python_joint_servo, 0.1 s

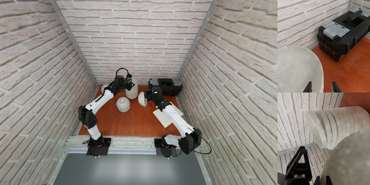R joints 27 73 68 -18 -7 90, 365 -103 312, 76 52 -39, -35 -17 -92, 7. L joints -28 103 99 -19 14 6, 464 10 320, 67 -63 -39, -68 -73 1, 25. Camera -112 -50 877, 64 0 -77, 1 -100 1
right.servo_j([0.470, 1.272, 1.189, -0.306, -0.120, 1.570])
right.gripper.move(0.007)
left.servo_j([-0.490, 1.802, 1.725, -0.333, 0.238, 0.102])
left.gripper.move(0.025)

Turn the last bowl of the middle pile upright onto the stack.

right.servo_j([0.480, 1.275, 1.162, -0.297, -0.084, 1.598])
right.gripper.move(0.000)
left.servo_j([-0.487, 1.813, 1.739, -0.337, 0.233, 0.112])
left.gripper.move(0.024)
